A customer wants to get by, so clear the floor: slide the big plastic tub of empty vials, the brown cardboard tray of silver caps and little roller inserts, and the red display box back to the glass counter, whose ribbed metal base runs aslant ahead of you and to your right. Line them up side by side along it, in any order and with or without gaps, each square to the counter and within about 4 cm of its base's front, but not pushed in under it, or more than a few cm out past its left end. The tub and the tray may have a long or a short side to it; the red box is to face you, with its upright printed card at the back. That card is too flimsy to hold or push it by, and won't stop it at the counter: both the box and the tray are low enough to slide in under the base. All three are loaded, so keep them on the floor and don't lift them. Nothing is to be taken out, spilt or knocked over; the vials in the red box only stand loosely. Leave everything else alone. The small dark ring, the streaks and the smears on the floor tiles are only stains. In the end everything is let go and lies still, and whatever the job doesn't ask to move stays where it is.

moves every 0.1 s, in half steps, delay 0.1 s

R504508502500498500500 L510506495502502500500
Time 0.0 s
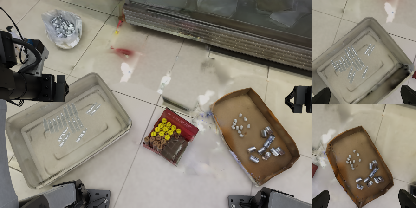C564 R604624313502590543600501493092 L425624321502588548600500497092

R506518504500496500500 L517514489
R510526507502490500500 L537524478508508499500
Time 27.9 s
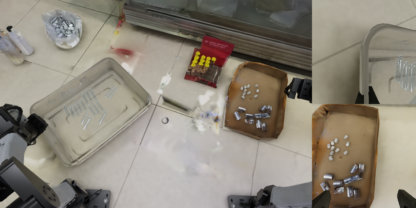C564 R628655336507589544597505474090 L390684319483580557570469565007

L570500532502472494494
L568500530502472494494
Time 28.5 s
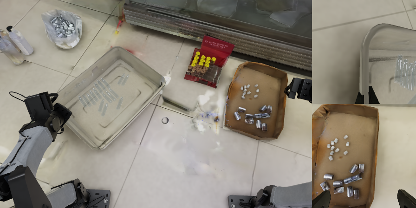C564 R628655336507589544597505474090 L408684328475580554561470573007

L569498538502472494494
L569498538502474494494
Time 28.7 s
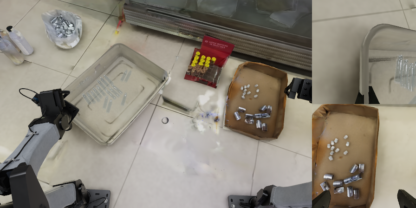C564 R628655336507589544597505474090 L413684331472580553557470576007

L571498538502476494494
L573498540504476494494
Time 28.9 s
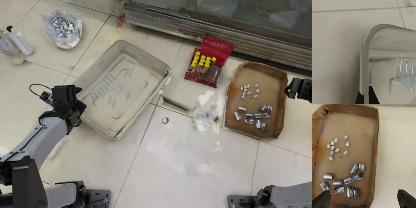C564 R628655336507589544597505474090 L419684334468580551553471579007

L573498540504478494494
L575498541503478492494
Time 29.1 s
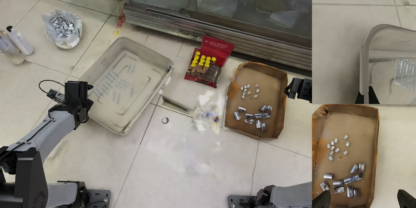C564 R628655336507589544597505474090 L424684337465580549549471582007

L579496545503480492494
L577498543503482492494
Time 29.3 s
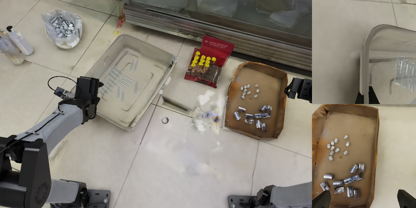C564 R628655336507589544597505474090 L430684340463580547545471584007

L575498541503482492494
L566498536503484492494
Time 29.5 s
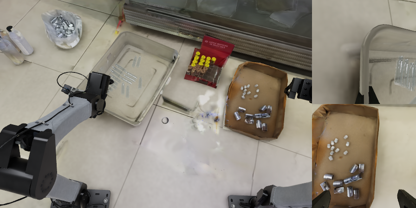C564 R628655336507589544597505474090 L435684343461580546541471586007

L558498532504488494494
L550498529504490494494
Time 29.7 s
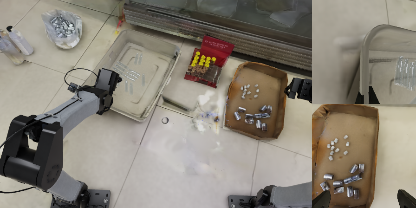C564 R628655336507589544597505474090 L439684345459580544538471588007

L544496525504492494494
L537498522503494492494
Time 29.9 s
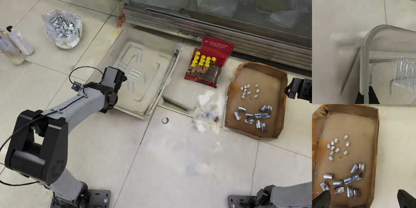C564 R628655336507589544597505474090 L442684347457579543536471589007

L535498520503496492494
L533498520503498492494
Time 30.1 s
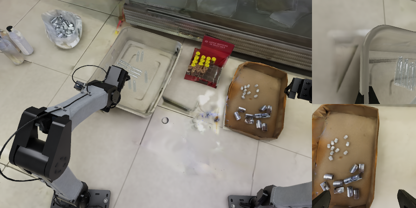C564 R628655336507589544597505474090 L444684348456579543535471589007

L535498520503498492494
L535496520501498492494
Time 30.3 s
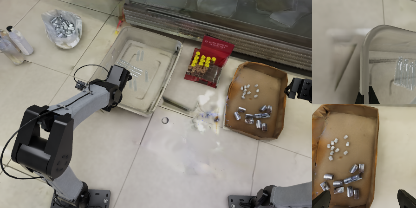C564 R628655336507589544597505474090 L444684348456579542534471589007

L537498522501498492494
L535498520501498492494
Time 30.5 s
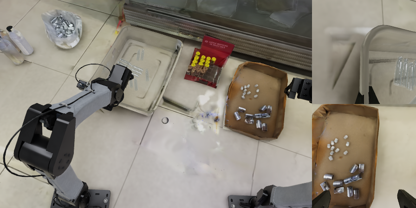C564 R628655336507589544597505474090 L446683349455579542533471590007

L529498514501500492494
L525498512501502492494
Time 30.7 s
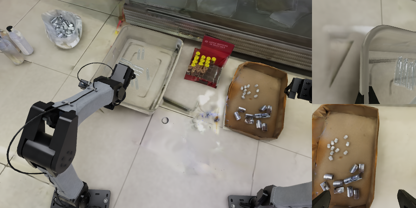C564 R628655336507589544597505474090 L447684350455579542532471590007

L523498511501502492494
L523498511501502492494
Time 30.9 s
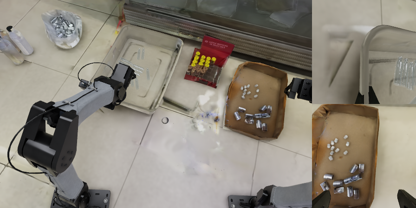C564 R628655336507589544597505474090 L447684350455579542532471590007

L523498511501502492494
L521498511501502492494
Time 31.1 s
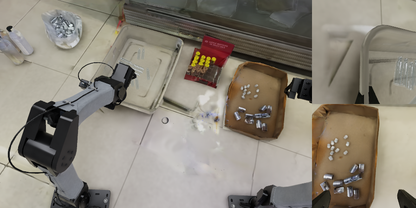C564 R628655336507589544597505474090 L447683350455579542532471590007

L516498507501502492494
L512498505502502494494
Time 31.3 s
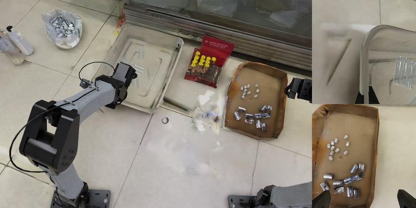C564 R628655336507589544597505474090 L448683351455579542531470590007

L510498503502502494494
L508498503
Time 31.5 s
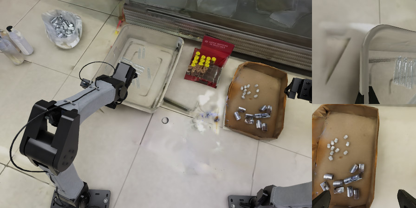C564 R628655336507589544597505474090 L448683351456579542531470590007

L506498502
L506498502
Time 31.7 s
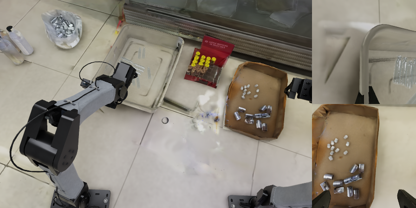C564 R628655336507589544597505474090 L449683351456580542531469590007

hold
hold
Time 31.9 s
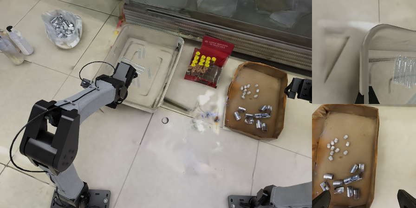C564 R628655336507589544597505474090 L449683351457580542531469590007

hold
hold
hold
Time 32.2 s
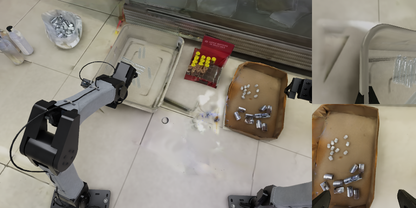C564 R628655336507589544597505474090 L449683351457580542531469590007

L500498500500500500531
L500498500500500500531
L492496499500500504520
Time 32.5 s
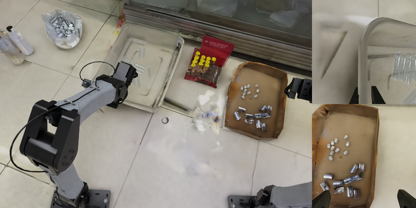C564 R628655336507589544597505474090 L452684351462582542531468590026

L474490502503496512500
L470488502503494514500
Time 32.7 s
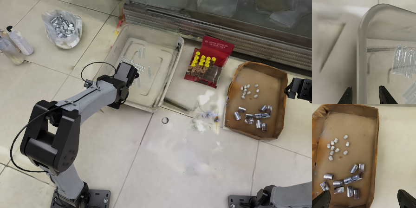C564 R628655336507589544597505474090 L454685351465584542531468589036

L470488502503494514500
L478474497503496514500
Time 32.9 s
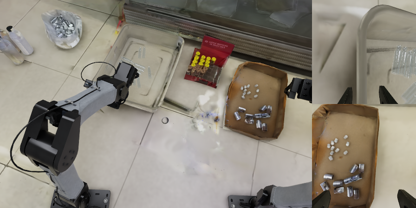C564 R628655336507589544597505474090 L453685351464583542531468589036

L488462493503496510500
L505434482504498506500
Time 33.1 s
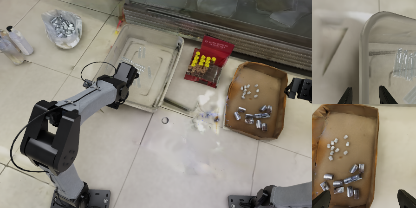C564 R628655336507589544597505474090 L452684350461582541532470590036

L518406475506498502500
L524394472510504499500
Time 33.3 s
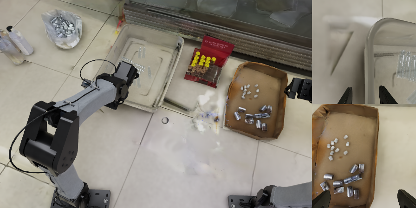C564 R628655336507589544597505474090 L451681347458582538532474591036

L522398475510510497500
L489434481504522500528
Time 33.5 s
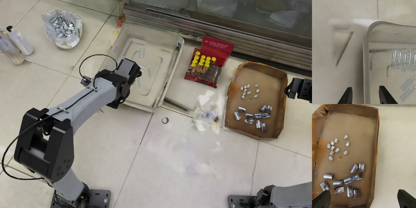C564 R628655336507589544597505474090 L454673345460582541534472590036

L467466492498528502528
L467492492492530504513
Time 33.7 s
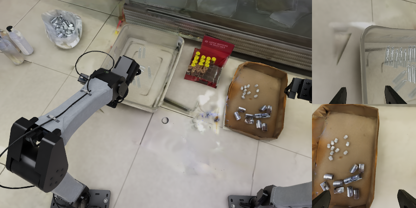C564 R628655336507589544597505474090 L454666345463581545537468587057

L461508482485530509528
L469508482484532507527
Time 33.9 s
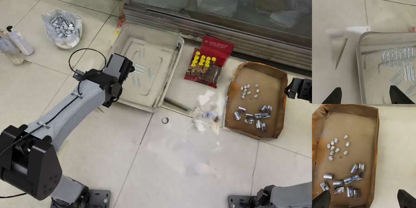C564 R628655336507589544597505474090 L451664345465581547543469585071

L471500482486532505513
L475498486490526505500
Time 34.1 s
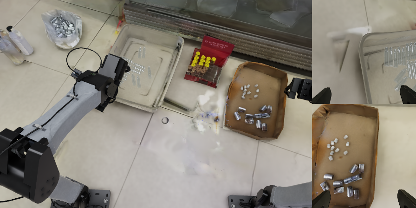C564 R628655336507589544597505474090 L449664344467582547548472583091

L481504485490524505500
L481508485488522505500
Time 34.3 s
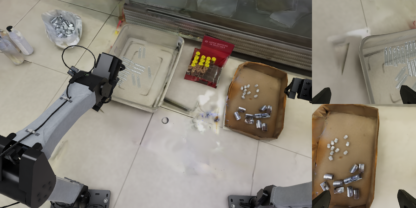C564 R628655336507589544597505474090 L447663344469582549552472581091

L479508485488522505500
L479506485490520503500
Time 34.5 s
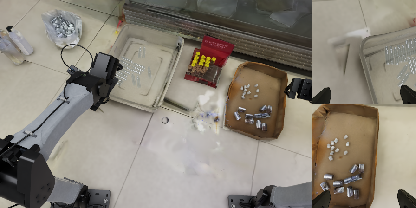C564 R628655336507589544597505474090 L446662344471582549557474578091

L483506485492518502500
L487508487494514502500
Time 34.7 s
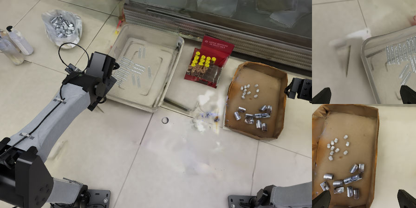C564 R628655336507589544597505474090 L445662344472583548560476576091

L493512488494510500500
L493512488494506500500
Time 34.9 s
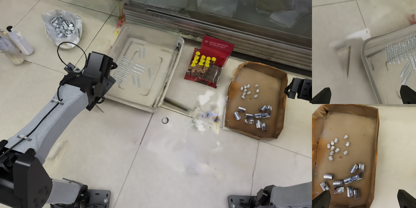C564 R628655336507589544597505474090 L444662343473583549563476574091

L493512488
L493512488
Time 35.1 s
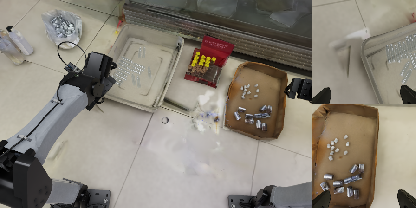C564 R628655336507589544597505474090 L444662343474583549563477574091

L493510490
L498504494
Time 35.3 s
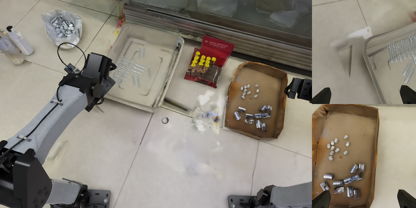C564 R628655336507589544597505474090 L444663342474584548564478574091

hold
hold
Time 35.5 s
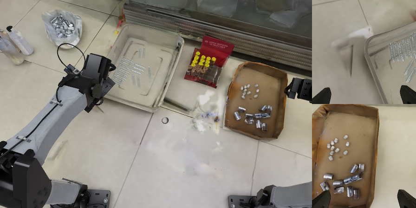C564 R628655336507589544597505474090 L443663342474584548564478573091

hold
hold
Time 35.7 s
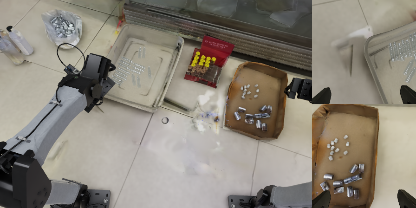C564 R628655336507589544597505474090 L444663342474584548564478573091

hold
hold
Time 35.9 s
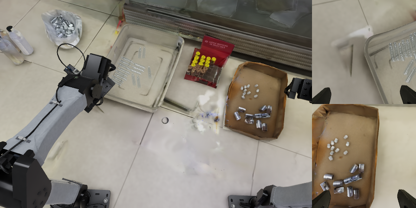C564 R628655336507589544597505474090 L444663342474584548564478573091

hold
hold
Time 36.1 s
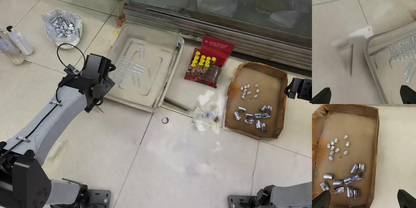C564 R628655336507589544597505474090 L444663342474584548564478573091

hold
hold
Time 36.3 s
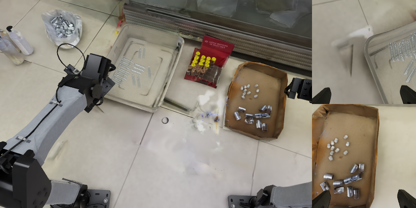C564 R628655336507589544597505474090 L444663342474584548564478573091

hold
hold
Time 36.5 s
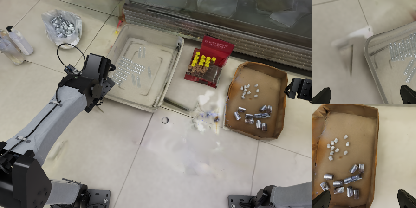C564 R628655336507589544597505474090 L444663342474584548564478573091

hold
hold
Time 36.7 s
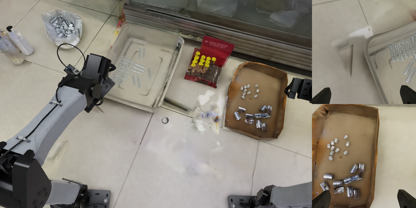C564 R628655336507589544597505474090 L444663342474584548564478573091

done
